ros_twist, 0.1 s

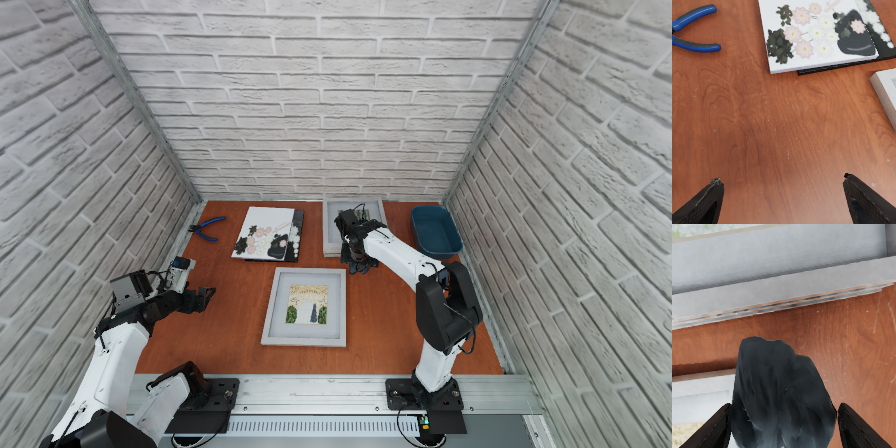R 368 -146 105, 31 -10 -95, -16 -99 6, 74. L 255 351 123, 69 -15 -71, -21 -98 0, 83. Camera -45 -57 802, 63 -1 -78, 0 -100 1

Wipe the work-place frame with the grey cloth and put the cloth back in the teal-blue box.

right_twist: {linear: {x: 0.057, y: -0.114, z: 0.003}, angular: {x: -0.01, y: 0.03, z: 0.04}}
right_gripper: {position: 0.068}
left_twist: {linear: {x: 0.000, y: 0.000, z: 0.000}, angular: {x: 0.00, y: 0.00, z: 0.00}}
left_gripper: {position: 0.082}
